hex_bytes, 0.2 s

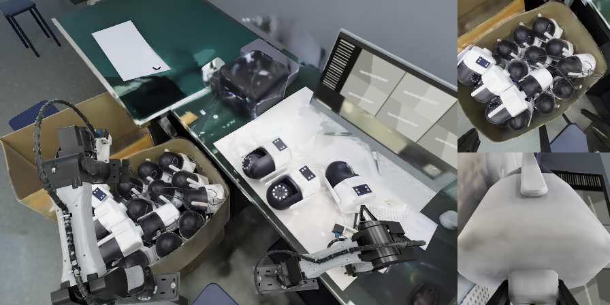R 465 909 347, 5 3 100, -1 -100 4, 41. L -347 669 377, -5 88 48, 100 2 7, 93. Camera 981, -1 83 55, 100 1 0

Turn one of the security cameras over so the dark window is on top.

8047F68008007EB800466800800800800800800000
